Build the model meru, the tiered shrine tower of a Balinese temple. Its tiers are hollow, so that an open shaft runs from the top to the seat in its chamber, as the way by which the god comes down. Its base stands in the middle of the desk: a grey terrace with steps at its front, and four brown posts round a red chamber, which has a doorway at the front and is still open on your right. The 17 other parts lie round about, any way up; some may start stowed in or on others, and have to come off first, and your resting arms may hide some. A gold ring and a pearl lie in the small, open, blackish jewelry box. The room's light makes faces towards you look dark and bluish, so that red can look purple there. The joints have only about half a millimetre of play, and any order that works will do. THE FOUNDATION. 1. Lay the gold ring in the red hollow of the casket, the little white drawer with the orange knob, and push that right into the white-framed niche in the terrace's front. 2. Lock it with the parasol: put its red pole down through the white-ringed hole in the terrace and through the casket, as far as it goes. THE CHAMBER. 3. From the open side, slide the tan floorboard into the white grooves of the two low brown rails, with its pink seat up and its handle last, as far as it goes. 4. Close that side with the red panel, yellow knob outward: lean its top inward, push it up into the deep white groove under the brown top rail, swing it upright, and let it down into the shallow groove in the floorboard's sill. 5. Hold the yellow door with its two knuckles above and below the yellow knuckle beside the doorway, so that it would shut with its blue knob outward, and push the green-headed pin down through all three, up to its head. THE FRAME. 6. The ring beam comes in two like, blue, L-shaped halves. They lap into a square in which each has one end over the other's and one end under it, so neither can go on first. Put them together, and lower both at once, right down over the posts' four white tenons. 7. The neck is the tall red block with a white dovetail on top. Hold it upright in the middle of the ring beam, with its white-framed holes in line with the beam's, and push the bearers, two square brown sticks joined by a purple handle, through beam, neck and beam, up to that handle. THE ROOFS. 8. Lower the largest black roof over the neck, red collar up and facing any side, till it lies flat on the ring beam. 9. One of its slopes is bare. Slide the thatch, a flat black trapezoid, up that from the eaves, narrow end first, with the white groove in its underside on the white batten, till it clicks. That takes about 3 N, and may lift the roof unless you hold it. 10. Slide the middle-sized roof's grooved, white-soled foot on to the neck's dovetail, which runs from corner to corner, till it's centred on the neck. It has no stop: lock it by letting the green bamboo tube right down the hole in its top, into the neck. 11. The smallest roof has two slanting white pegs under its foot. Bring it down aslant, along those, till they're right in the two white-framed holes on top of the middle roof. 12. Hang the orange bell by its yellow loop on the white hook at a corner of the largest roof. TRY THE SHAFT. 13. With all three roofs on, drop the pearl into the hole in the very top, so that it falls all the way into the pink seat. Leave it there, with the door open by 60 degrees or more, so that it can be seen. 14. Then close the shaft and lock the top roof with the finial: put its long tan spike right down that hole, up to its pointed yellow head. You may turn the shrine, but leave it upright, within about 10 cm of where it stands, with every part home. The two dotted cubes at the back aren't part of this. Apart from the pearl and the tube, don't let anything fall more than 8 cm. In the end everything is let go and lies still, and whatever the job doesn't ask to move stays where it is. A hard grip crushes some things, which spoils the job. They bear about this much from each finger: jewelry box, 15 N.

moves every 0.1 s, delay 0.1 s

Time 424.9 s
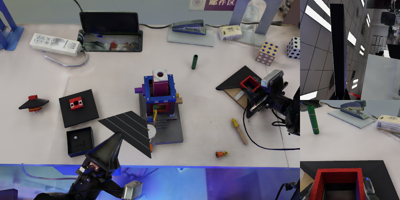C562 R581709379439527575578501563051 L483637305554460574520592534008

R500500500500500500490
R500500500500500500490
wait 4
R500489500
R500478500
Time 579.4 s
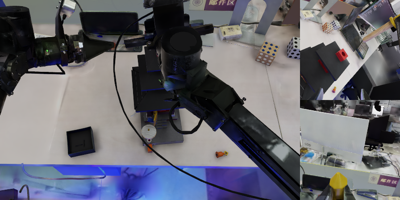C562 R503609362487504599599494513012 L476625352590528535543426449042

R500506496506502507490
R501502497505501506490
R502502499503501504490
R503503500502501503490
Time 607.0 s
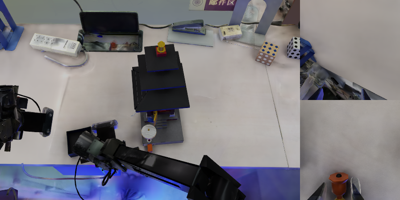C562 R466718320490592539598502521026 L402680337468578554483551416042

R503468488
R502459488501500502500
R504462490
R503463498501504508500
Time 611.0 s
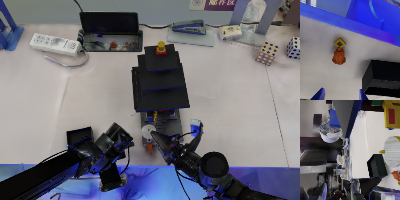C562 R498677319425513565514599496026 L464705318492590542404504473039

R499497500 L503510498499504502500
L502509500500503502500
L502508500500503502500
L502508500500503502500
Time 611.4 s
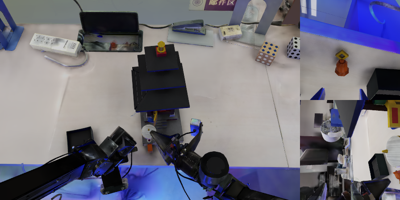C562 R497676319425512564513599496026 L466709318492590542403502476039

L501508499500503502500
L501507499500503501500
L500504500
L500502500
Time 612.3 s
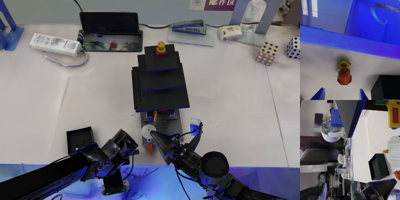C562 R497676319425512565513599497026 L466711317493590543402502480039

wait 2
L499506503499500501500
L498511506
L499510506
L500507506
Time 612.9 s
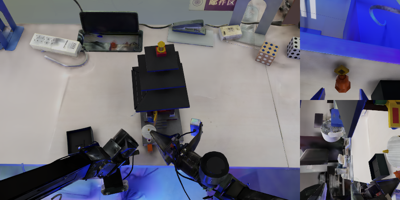C562 R497676319425512565513599497026 L466714318491591542402500480039

L500507505
L499507504
L500506504
L500506504
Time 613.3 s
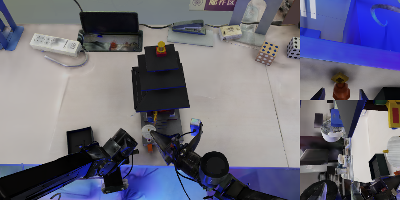C562 R497676319425512565513599497026 L466717320491591542402500480039

L500507504
L500505503
L501501502
hold
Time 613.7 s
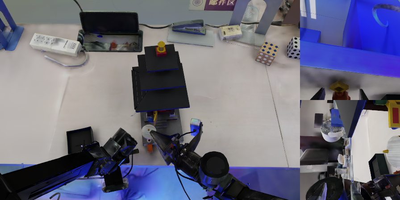C562 R497676319425512565513599497026 L465719321492590542402500480039

L500500501500500500468
L500500501500500500468
L500499501500500499482
L501499501500500499493
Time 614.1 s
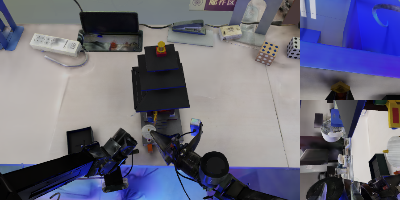C562 R497676319425512565513599497026 L465719321492591542402500480014

L501499500500500500493
L500499500500500500493
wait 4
L498491501500497498490
L496483502501494495490
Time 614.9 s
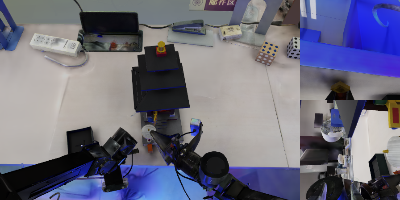C562 R497676319425512565513599497026 L465718321492591541402500480014

L493476504502489491490
L490475504502485489490
L490478504502483487490
L492481503501483487490
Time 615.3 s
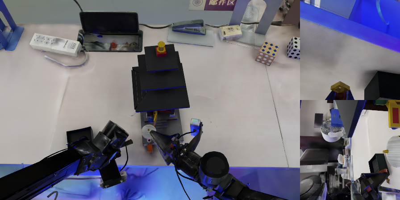C562 R497676319425512565513599497026 L462708323496590544408514464014

L495486502501483486490
L498488502501483486490
L501491502501483486490
L502494502501483485490
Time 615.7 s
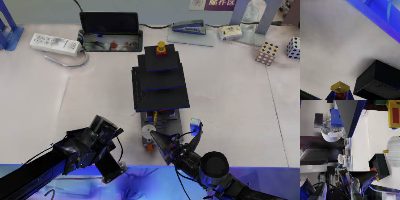C562 R497676319425512565513599497026 L461703324502589545420529447014

L503495503501483485490
L504495504501483485490
L506496504501483484490
L507496504501483484490
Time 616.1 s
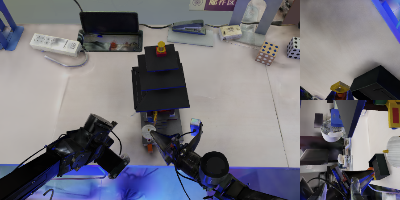C562 R497676319425512565513599497026 L461702324508588547439542433014

L508497504501483484490
L508497504500483484490
L508496504500484483490
L508495504500484483490
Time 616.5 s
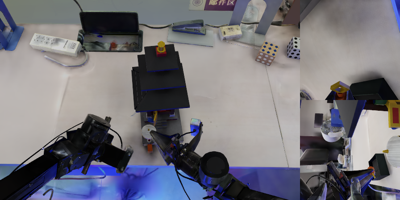C562 R497676319425512565513599497026 L464701325514586549462551422014

L509495505500484483490
L509495505499484483490
L509494504499484483490
L509492504499484482490
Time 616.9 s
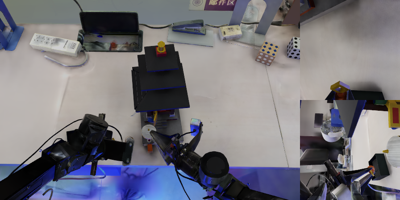C562 R497676319425512565513599497026 L466699326521583551488554417014

L509492504498484482490
L510491505498484482490
L510491504498485482490
L510490504498485482490
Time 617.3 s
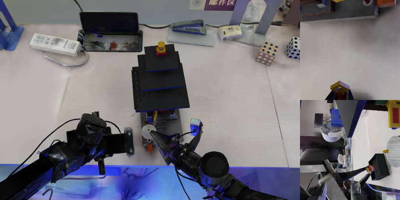C562 R497676319425512565513599497026 L469697326527580554515551416014

L510489503498486482490
L510488503497486482490
L511487504497486481490
L511486504497486481490
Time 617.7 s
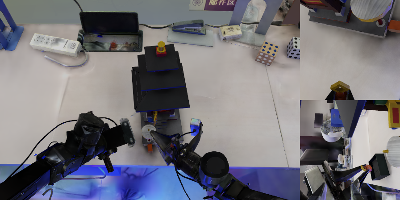C562 R497676319425512565513599497026 L471694327533576555540542419014

L511485504497486481490
L510485503496486481490
L511484504496487481490
L511483504496487481490
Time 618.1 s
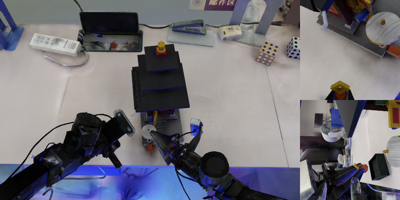C562 R497676319425512565513599497026 L474690327538572558561527426014

L512482505496488481490
L513482506496488480490
L512487507497491485490
L510491508499495490490
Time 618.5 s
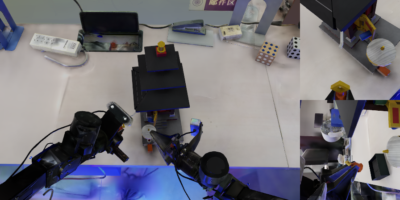C562 R497676319425512565513599497026 L477685328544568559575509434014

L509494508500497493490
L510495508500498494490
L510494509500498495490
L508495508501498495490
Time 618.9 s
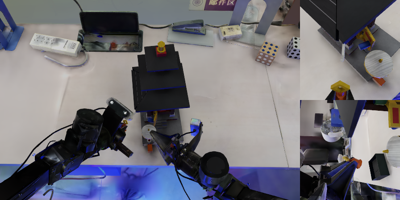C562 R497676319425512565513599497026 L479685330545567559577504437014

L505495505501499496490
L504496504502499498490
L503497503
L502497503
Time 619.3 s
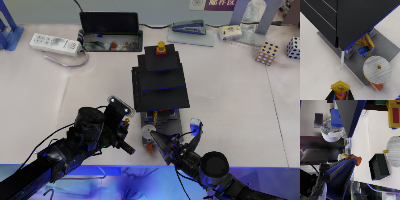C562 R497676319425512565513599497026 L480685331546566559578502437014

L502497503
L502497503
L501499502
hold
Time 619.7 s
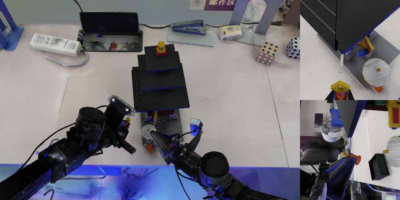C562 R497676319425512565513599497026 L481684331546565560578503438014

hold
hold
hold
L501499501497500502490
L501499501494500504490
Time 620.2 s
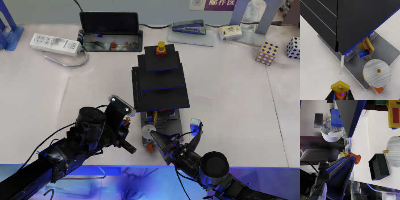C562 R497676319425512565513599497026 L481683332546565560578503438014

L500501500492500506490
L499504498491500507490
L499504498491500507490
L499504498491500506490
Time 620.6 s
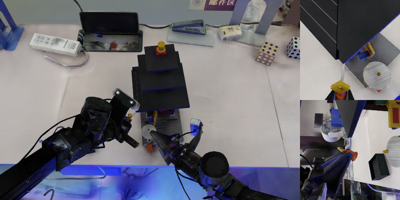C562 R497676319425512565513599497026 L482682333541573555578502438014

L498504497493500504490
L498504496496501503490
L498503496
L499502497
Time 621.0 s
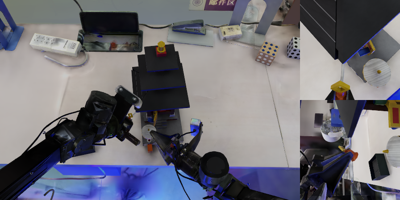C562 R497676319425512565513599497026 L482683333539577551578502438014

L499502498
L499502498
L500502498
hold
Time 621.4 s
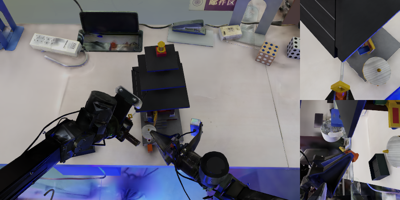C562 R497676319425512565513599497026 L482683332539577550578502437014

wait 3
L499500500
L499500501
L500501502
L500502503
L501502504
L502501504
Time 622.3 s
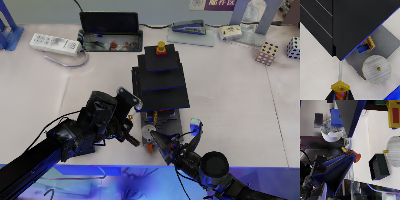C562 R497676319425512565513599497026 L482685332538578549577502437014

L503500504
L504501505
L504500505
L503499505
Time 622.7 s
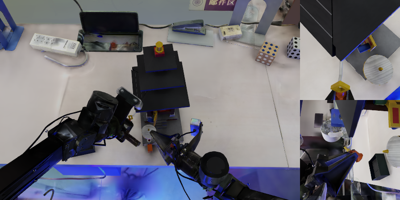C562 R497676319425512565513599497026 L482685333538579548578502437014

L503498505
L504498505
L504498505
L503498505
L503498505502499498490
L503498505
L503498505
L503498505
L503498505
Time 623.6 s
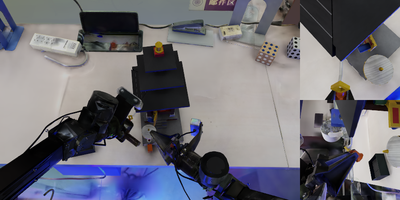C562 R497676319425512565513599497026 L482685334538578550578502437014

hold
hold
hold
hold
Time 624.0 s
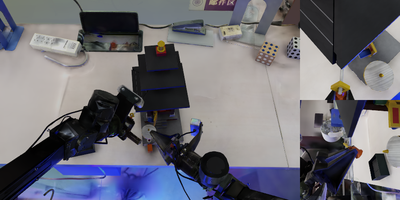C562 R497676319425512565513599497026 L483685334539577550578502437014

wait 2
L500500500501500499490
L500501500502500499490
L501499501503500498490
L501499502503500498490
L501499502502500498490
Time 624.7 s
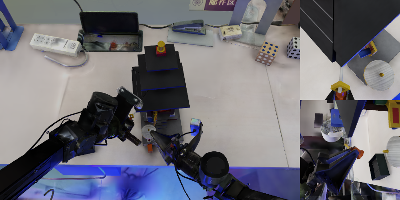C562 R497676319425512565513599497026 L483685334540576552578502437014

L501500501502500498490
L501500501502500498490
L501500501502500498490
L501499501503501498490
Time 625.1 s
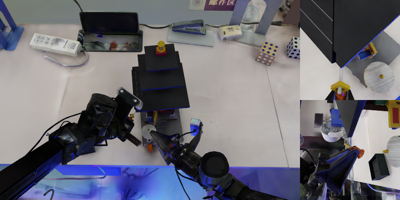C562 R497676319425512565513599497026 L483686334541574553578502437014

L501500501502500498490
L501500501502500498490
L500501501502500498490
L500501501502500498490
